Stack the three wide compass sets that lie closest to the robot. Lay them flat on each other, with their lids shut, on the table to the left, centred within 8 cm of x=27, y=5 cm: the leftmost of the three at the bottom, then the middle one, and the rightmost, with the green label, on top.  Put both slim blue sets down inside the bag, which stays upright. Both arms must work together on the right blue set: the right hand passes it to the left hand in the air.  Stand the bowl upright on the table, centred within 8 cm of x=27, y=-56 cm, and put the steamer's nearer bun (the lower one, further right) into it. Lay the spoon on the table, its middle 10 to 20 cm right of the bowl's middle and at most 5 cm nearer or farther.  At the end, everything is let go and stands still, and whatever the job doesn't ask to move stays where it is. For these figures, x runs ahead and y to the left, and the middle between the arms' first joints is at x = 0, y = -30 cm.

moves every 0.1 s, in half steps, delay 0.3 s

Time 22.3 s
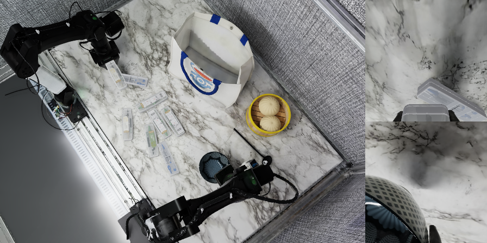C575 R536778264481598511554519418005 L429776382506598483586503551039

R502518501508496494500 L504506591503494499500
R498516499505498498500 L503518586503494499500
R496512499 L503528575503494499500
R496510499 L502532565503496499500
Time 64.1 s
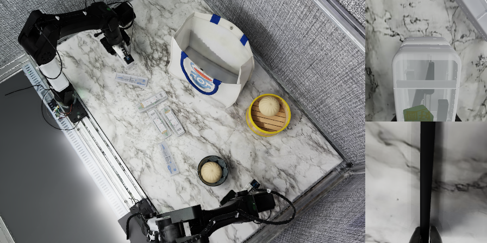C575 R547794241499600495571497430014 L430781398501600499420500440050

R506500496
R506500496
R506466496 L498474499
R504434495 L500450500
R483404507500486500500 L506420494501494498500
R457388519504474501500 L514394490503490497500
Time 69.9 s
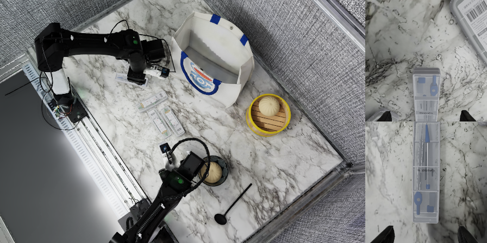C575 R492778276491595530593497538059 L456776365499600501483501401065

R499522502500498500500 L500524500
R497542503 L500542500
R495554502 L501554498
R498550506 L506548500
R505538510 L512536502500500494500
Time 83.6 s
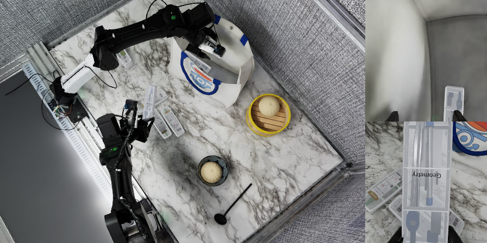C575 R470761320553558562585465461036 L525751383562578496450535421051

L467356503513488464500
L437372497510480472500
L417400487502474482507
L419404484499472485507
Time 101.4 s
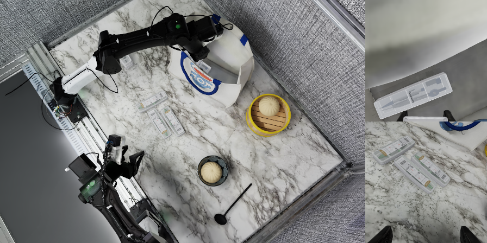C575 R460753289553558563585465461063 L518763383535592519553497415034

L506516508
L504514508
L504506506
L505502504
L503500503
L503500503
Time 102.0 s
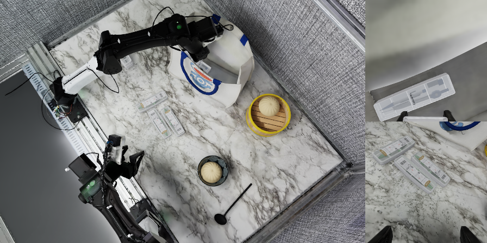C575 R460753289553558563585465461063 L518765384534592519553498415034

L503500503
L503500503
L503500503
L503500503
L503500503
L503500503
L503500503
L503500503501500498516
L503500503501500498516
L503502503500500500511
hold
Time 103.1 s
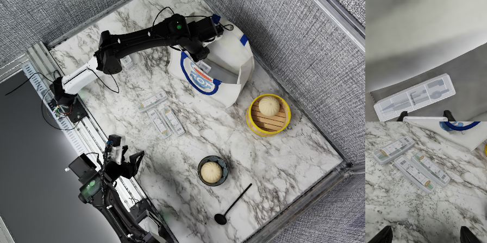C575 R460753289553558563585465461063 L518765384535592519553498415038

hold
L496504499
L503484497498498495500
L512466496498496487500
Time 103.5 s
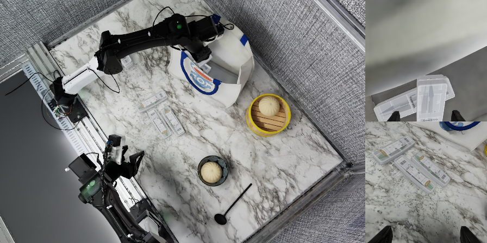C575 R460753289553558563585465461063 L519765385536591519553497415049

L528432493497492471500
L542398490498490459500
L550356486500490447500
L541364485500492453500
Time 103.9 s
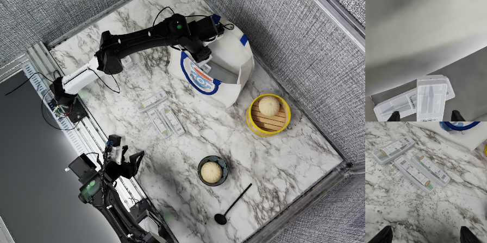C575 R460753289553558563585465461063 L520765385537591520553497415049

L541342485502494446500
L505342485511502457500
L470336483520512469500
L442352479519514477500
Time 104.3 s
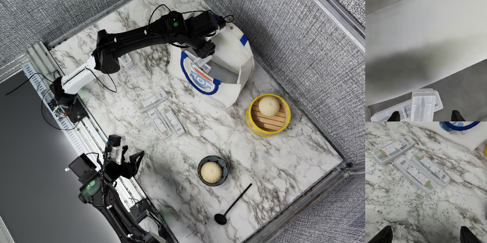C575 R460753289553558563585465461063 L525754386550583523556489418049

L431370480517512483500
L426400480511510487500
L450432484508508490500
L449444482504508489500
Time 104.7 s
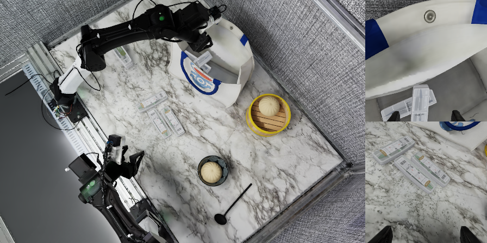C575 R460753289553558563585465461063 L517737384558577526552489415049

L442444479500506487500
L424438475499506485500
L445428480499506480500
L444424478500504477500
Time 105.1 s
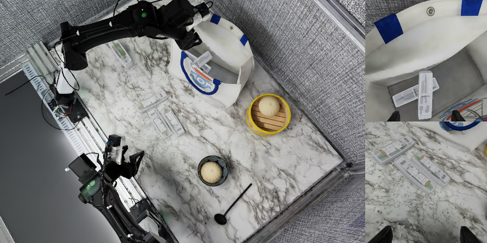C575 R460753289553558563585465461063 L508732381558578526550492414049

L447434477497504478500
L439452474496504482500
L449448477496504482500
L466452482496504482500
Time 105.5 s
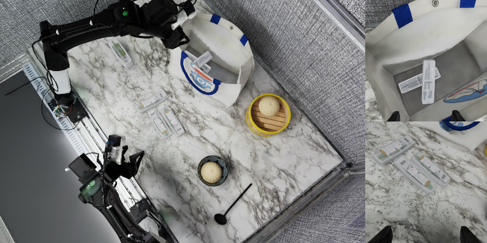C575 R460753289553558563585465461063 L497726379561575525549489413049

L474456482498504482500
L476466483497504484500
L474470482497504486500
L478464486497502486500
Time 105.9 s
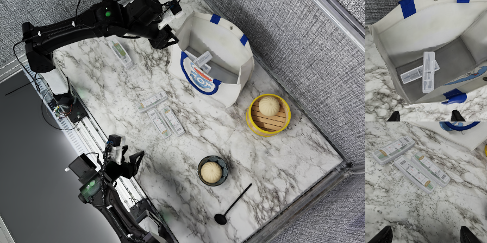C575 R460753289553558563585465461063 L490722377564573524548487413049

L479462486497502484500
L480466484497502486500
L478470486497502486500
L480470484497502486500
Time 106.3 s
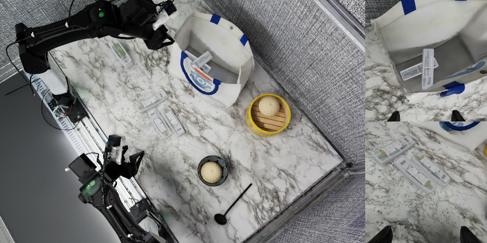C575 R460753289553558563585465461063 L487721376565572524547486413049

L486472486498502489500
L491472488498502489500
L495474490498502489500
L497474490498502489500
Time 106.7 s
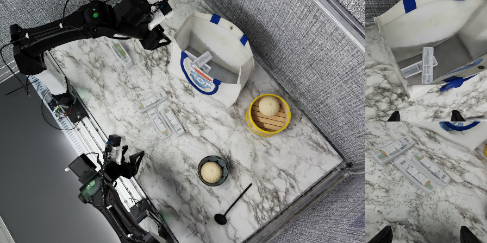C575 R460753289553558563585465461063 L484720375566571523547485413049

L497474490498502489500
L495474490498502489500
L495474490498502489500
L497474490498502489500
L495474490498502489500
L495474490498502489500
L495474490498502489500
L495474490498502489500
L497474490498502489500
L496476492497502490500
L499486496498500493500
L501494496
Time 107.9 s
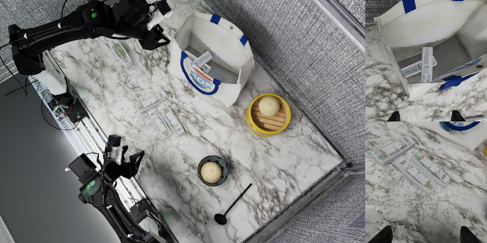C575 R460753289553558563585465461063 L483719375567570523546484413049

L501494496
L501496498
L501496498
L501496496
L501496498
L501496498
L501496498
L501496496
L501496498
L501494498
L501494496
L501494498
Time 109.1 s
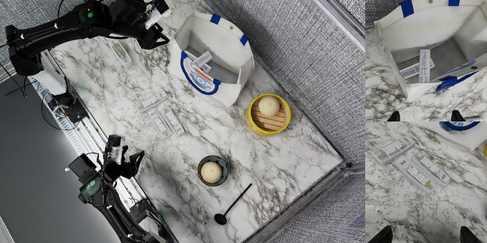C575 R460753289553558563585465461063 L483717375569569523546483413049

L501494498
L501494496
L501494498
L501494498
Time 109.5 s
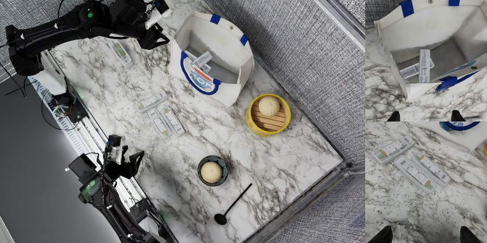C575 R460753289553558563585465461063 L483717375569569523546483413049

L501494496
L501494498
L501494498
L501494498
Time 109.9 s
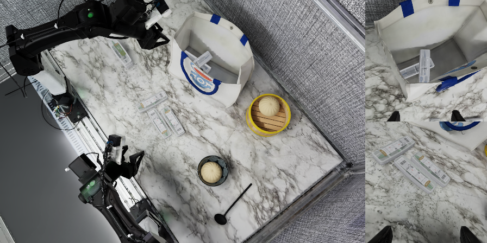C575 R460753289553558563585465461063 L483717375569569523546483413049

L501494498
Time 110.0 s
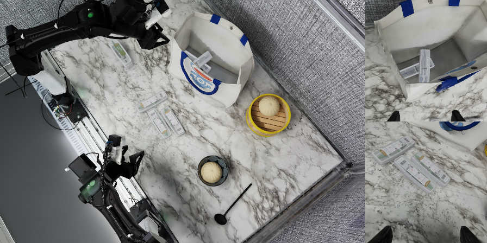C575 R460753289553558563585465461063 L483717375569569523546483413049

done
